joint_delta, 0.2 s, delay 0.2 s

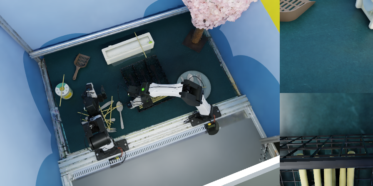R joints 58 118 87 -59 0 -35, 204 22 31, 0 1 -100, 100 5 0, 2. L joints 5 90 20 47 16 0, 380 291 72, 90 -20 -39, -17 -98 9, 93. Camera -124 168 1364, 28 -10 -95, -33 -94 0

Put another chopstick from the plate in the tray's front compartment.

R501504497503501500498
